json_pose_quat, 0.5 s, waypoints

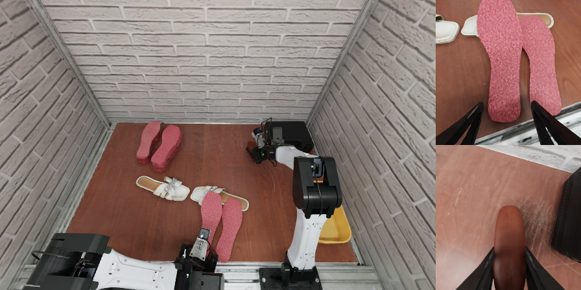R 511 -253 51, 57 23 -79, 37 -93 0, 43. L 89 -9 35, 64 -17 -75, -30 -95 -3, 74. Camera -52 -57 802, 63 -1 -78, 0 -100 1
{"right": {"position": [0.511, -0.253, 0.051], "rotation": [0.062, -0.928, -0.177, -0.321], "gripper": 0.043}, "left": {"position": [0.089, -0.009, 0.035], "rotation": [0.038, 0.924, -0.146, 0.351], "gripper": 0.074}}

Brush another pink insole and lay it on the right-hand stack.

{"right": {"rotation": [0.062, -0.928, -0.177, -0.322], "gripper": 0.028}, "left": {"position": [0.090, -0.004, 0.011], "rotation": [0.028, 0.926, -0.141, 0.350]}}
